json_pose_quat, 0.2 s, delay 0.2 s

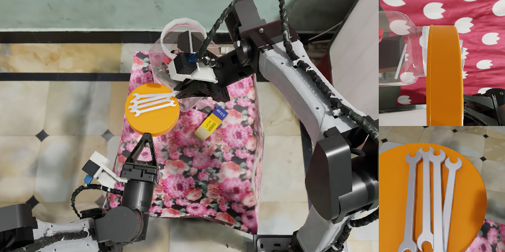R 321 -11 276, -18 83 -53, 97 23 3, 14. L 222 56 257, 99 -13 2, -2 -2 100, 20. Camera 32 -37 919, 32 1 -95, 0 -100 -1
{"right": {"position": [0.321, -0.011, 0.276], "rotation": [0.371, -0.535, -0.692, -0.311], "gripper": 0.014}, "left": {"position": [0.222, 0.056, 0.257], "rotation": [0.530, 0.531, 0.456, 0.478], "gripper": 0.020}}

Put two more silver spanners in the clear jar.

{"right": {"position": [0.322, -0.010, 0.277], "gripper": 0.000}, "left": {"position": [0.222, 0.054, 0.258], "rotation": [0.536, 0.532, 0.455, 0.473], "gripper": 0.000}}
